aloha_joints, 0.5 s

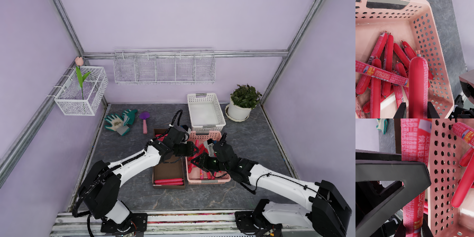R joints 45 71 39 -6 -17 64, 222 -15 138, 34 75 -57, -2 -60 -80, 16. L joints -42 89 60 -14 19 -40, 282 -25 146, 29 -70 -65, -29 -71 64, 23. Camera -113 67 870, 64 -1 -77, -2 -100 0
[-0.731, 1.559, 1.052, -0.250, 0.329, -0.692, 0.25, 0.786, 1.236, 0.683, -0.100, -0.300, 1.111, 0.17]

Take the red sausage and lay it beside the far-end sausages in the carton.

[-0.736, 1.561, 1.054, -0.260, 0.331, -0.682, 0.11, 0.785, 1.236, 0.683, -0.101, -0.299, 1.111, 0.29]
